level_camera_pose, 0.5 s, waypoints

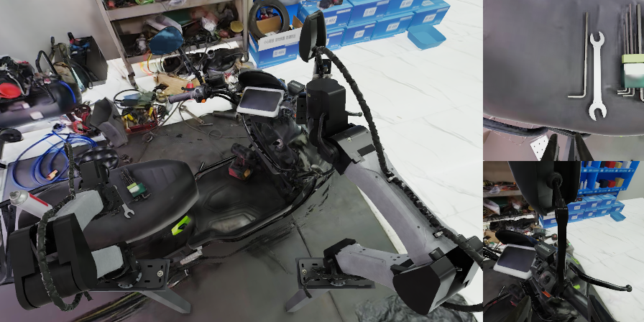R 182 490 519, 13 33 94, 99 -10 -10, 49. L -446 815 369, -40 87 28, 76 15 63, 16. Camera 950, -1 83 55, 100 1 0
R546623380513533594599490490049 L388704342460587528576515563016

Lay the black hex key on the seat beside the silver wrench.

done
